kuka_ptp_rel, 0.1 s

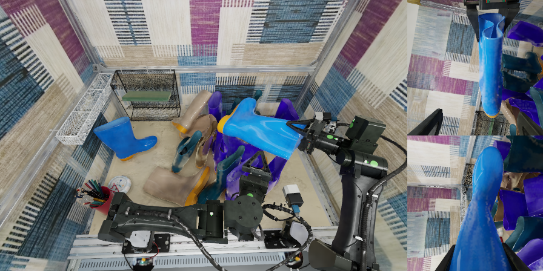R joints -22 61 87 -52 -65 57, 262 -241 440, 69 70 -19, -2 -25 -97, 49. L joints -96 90 90 6 -71 87, 125 -103 448, 91 -42 2, -5 -15 -99, 81. Camera -116 62 876, 63 -2 -77, -3 -100 0

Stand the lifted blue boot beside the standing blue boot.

R: PTP_REL {A1 -0.06, A2 0.02, A3 -0.25, A4 0.11, A5 -0.02, A6 0.01}
R: GRIP(8.2)
L: PTP_REL {A1 -0.13, A2 0.50, A3 0.09, A4 1.41, A5 -0.21, A6 1.25}
L: GRIP(80.5)
